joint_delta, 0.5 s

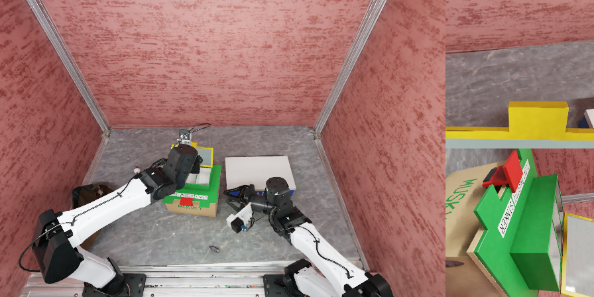R joints 23 57 30 6 -43 -93, 235 -80 200, 35 89 -29, 29 19 94, 33. L joints -44 88 74 -18 -36 -19, 377 59 264, 89 -8 -44, -10 -99 -1, 9. Camera -117 -56 892, 63 0 -77, 0 -100 1

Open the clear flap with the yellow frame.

R500500500500500500499 L501503513503508505501
